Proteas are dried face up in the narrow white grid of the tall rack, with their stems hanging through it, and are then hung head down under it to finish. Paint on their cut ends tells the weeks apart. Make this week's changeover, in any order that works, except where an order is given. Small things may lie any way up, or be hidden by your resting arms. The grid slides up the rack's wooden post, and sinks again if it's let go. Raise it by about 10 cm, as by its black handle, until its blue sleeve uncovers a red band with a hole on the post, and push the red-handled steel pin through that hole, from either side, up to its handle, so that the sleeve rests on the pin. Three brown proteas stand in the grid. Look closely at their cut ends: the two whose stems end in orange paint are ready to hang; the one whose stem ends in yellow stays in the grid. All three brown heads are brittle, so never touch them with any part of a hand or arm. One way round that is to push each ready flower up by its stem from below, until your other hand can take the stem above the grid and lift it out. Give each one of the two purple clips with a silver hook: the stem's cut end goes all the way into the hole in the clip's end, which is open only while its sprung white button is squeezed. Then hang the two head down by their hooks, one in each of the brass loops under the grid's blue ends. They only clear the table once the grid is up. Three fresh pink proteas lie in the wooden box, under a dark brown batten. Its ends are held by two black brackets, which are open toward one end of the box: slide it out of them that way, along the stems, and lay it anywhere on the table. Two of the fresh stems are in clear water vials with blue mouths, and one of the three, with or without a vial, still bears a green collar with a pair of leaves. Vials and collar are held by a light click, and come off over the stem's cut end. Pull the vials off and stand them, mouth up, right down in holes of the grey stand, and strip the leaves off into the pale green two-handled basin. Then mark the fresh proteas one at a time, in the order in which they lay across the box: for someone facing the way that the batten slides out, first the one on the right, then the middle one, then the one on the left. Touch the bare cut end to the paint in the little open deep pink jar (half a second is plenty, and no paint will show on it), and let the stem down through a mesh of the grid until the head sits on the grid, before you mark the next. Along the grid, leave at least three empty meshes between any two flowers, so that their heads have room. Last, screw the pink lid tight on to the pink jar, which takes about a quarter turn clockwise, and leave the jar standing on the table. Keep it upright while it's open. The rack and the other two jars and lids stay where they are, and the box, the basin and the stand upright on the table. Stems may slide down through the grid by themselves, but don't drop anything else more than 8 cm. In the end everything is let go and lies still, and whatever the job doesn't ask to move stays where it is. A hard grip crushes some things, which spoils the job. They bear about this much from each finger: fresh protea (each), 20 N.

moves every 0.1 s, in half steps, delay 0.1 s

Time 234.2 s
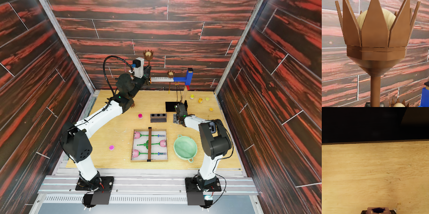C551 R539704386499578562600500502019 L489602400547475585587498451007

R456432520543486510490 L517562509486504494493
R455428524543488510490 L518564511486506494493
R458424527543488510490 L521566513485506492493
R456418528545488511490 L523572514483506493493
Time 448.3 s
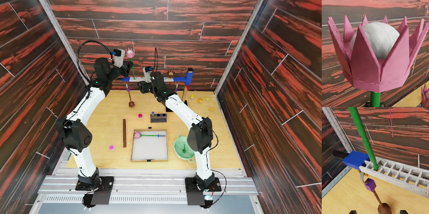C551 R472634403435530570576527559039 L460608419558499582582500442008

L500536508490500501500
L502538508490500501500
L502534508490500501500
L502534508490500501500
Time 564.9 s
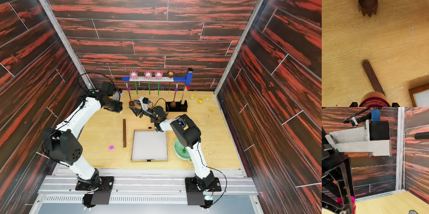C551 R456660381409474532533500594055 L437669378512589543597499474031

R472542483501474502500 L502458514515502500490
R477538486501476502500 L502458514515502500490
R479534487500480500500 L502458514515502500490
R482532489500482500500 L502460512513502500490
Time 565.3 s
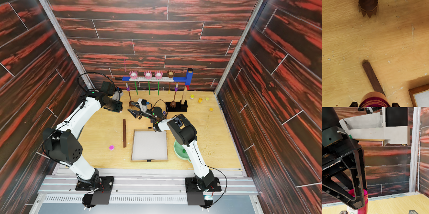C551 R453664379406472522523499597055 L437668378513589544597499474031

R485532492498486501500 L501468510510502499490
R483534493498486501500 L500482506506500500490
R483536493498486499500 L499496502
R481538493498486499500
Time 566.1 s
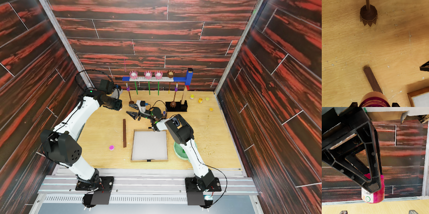C551 R450666376405471512514497599055 L437664379513587548596500473031

R492526502
R492528502
R492528502
R492528502
R495528504
R495528504
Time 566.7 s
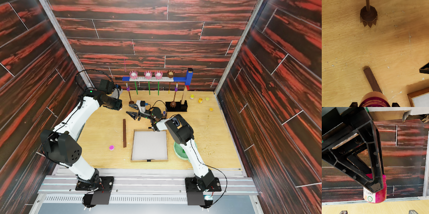C551 R450666376405471512513497599055 L437664379513587548596500473031

R495526504
R495520504
R496518501
R497518503
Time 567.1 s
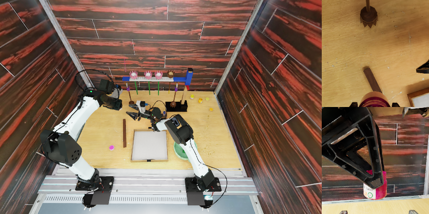C551 R450667376405471512513498599055 L437664380514587548596500473031

R496518501
R496518501
R496518501
R497518503
R497518503
R496516501
R496514501
R496512501
R497512503
R497512503
R496512501
R484508503
R471504502
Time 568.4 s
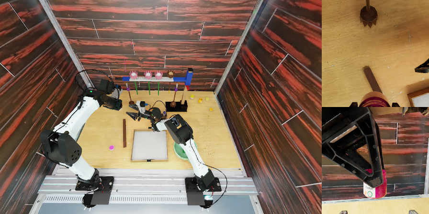C551 R450667376405471512513498599055 L437664379513587548596500473031

R455500503
R449504505
R451510511493504496500
R467520516492506494500
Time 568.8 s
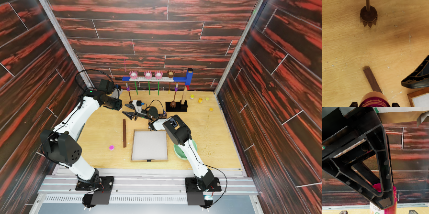C551 R443663374405469508509497600055 L437664379513587548596500473031

R475522520492506494500
R480522523494508494500
R477518522494508495500
R476518518494506495500
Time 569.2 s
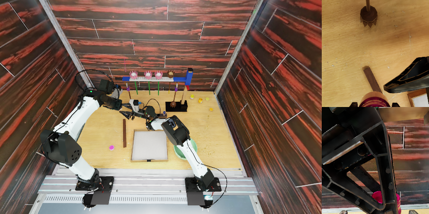C551 R439663375405470509510498599055 L437664379513587548596500473031

R479518515494506495500
R482520516494506495500
R482518516494506495500
R482518518497506497500
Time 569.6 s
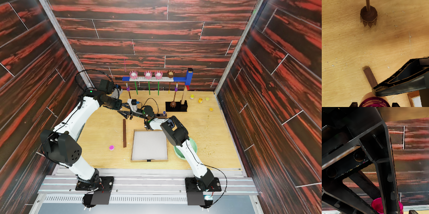C551 R437662376405470509510498599055 L437664379513587548596500473031

R486518515497504497500
R491522513496504495500
R495522512496506495500
R495520512496506495500
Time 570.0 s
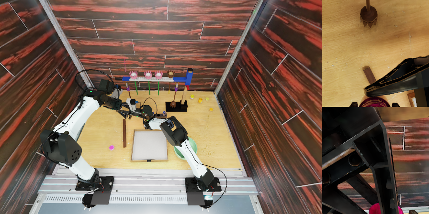C551 R435662376405470509510498599055 L437664379513587548596500473031

R495520512497504497500
R497520511497504497500
R497518511497504497500
R497518511497504497500
R497518511497504497500
R497518511497504497500
R497518511497504497500
R497516509497504497500
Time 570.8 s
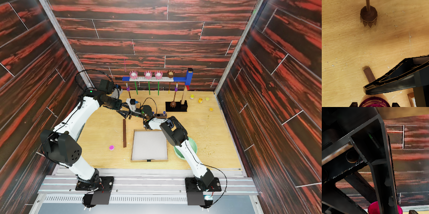C551 R435663376405471510511499599055 L437664379513587548596500473031

R499512509
R499504504
hold
hold
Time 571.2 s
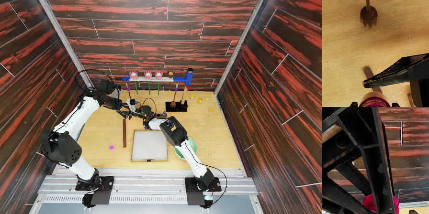C551 R435665377405472511512500599055 L437664379513587548596500473031

R501500502500502500460
R501500502500502500460
R501500502500500500462
R500500500500500500469
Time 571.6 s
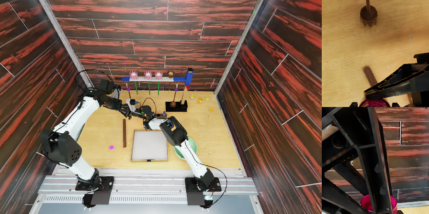C551 R435665377405472512512500599031 L437664379513587548596500473031

R500500500500500500469
R500498500500500500469
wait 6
L501500502500500500514
L500500500500500500511
L500500500500500500509
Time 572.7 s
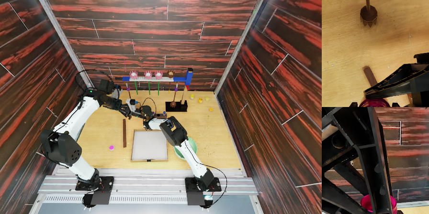C551 R435665377405472512512500599031 L437664379513587548596500473042

hold
hold
R502496499
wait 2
L498488494
R499496498 L496478489
L492452473
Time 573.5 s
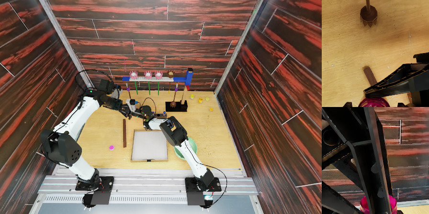C551 R435665378405473512512500599031 L437664379513587548596500473041

L488426462
L486420454500498500515
L485432450498496499515
L487472450489492499509
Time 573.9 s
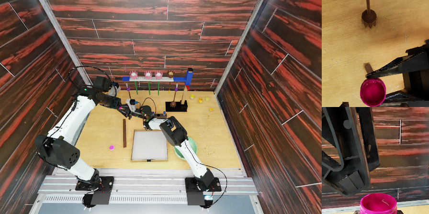C551 R435665378405473512512500599031 L436653374514585551596500473055

L488504454485488500500
L489526457483482499500
L488538455482478497500
L488540455482476497500
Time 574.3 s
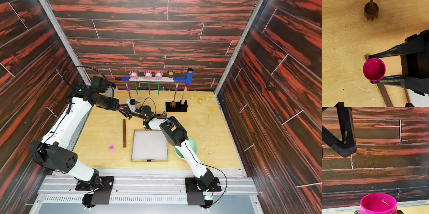C551 R435665377405473512512500599031 L434654368511588547598498480055

L490536459482476497500
L493534462485476498500
L495534462485476498500
L493538458484476496500
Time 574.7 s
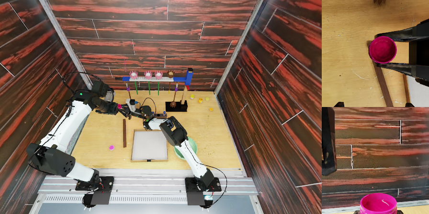C551 R435665377405473512512500599031 L432659363507591542599496491055

L493536458484476496500
L492534461485476498500
L493532464485478498500
L494536460485476498500
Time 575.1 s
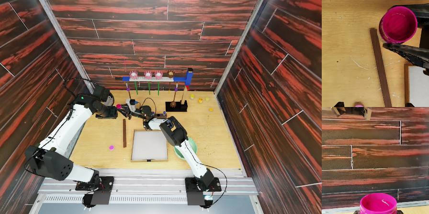C551 R435665377405472512512500599031 L431664358505593537600494502055

L492542454482474497500
L493538456483476499500
L493530464485478498500
L493534462485476498500
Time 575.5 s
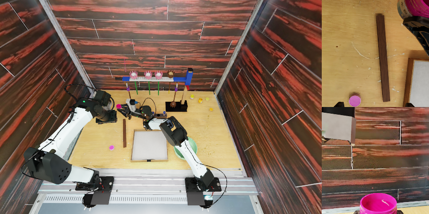C551 R435665377405472512512500599031 L430669353503595532599493513055

L492542452483474499500
L492540454483476499500
L493530462485478500500
L493532462485476498500
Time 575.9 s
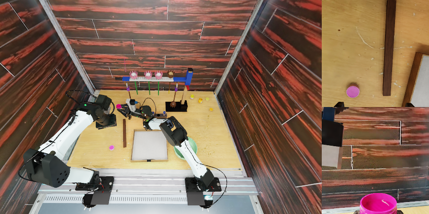C551 R435665377405472512512500599031 L429674348501596526597493524055

L490540455481474500500
L490540455481474500500
L490532461485476498500
L490532459485476498500
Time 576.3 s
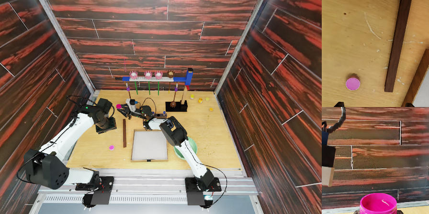C551 R435665377405472512512500599031 L428680343499598520593493535055

L490536453483474499500
L490536455482474497500
L493534458482476497500
L494534460482476497500
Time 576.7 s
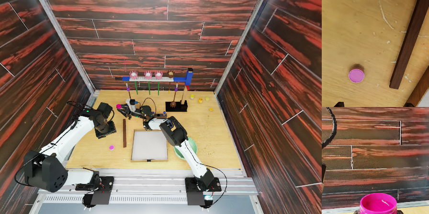C551 R435665377405472512512500599031 L427685337498599514589495545055

L493536458482474497500
L496526466486480496500
L496524466486480496500
L494522468487482498500
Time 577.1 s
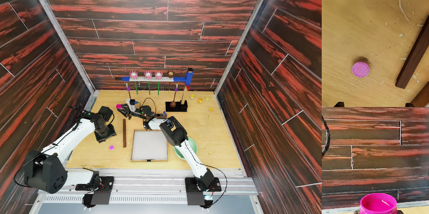C551 R435665377405472512512500599031 L426689334498600510585496553055

L494524466487482498500
L494524466485484498500
L495520470487484498500
L496514474489486497500
